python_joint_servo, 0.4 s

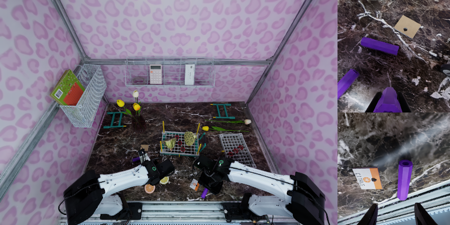R joints 55 75 44 -55 -9 90, 97 -120 65, -11 14 -98, -57 -82 -5, 46. L joints -57 78 40 -49 -41 -85, 203 190 75, 56 32 -76, 49 -87 -1, 19. Camera -81 59 886, 63 1 -77, 0 -100 -1
right.servo_j([0.953, 1.314, 0.762, -0.956, -0.164, 1.563])
right.gripper.move(0.046)
left.servo_j([-0.998, 1.363, 0.693, -0.847, -0.712, -1.485])
left.gripper.move(0.019)

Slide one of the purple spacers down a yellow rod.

right.servo_j([0.951, 1.344, 0.737, -0.946, -0.178, 1.560])
right.gripper.move(0.045)
left.servo_j([-0.999, 1.344, 0.704, -0.865, -0.712, -1.486])
left.gripper.move(0.000)
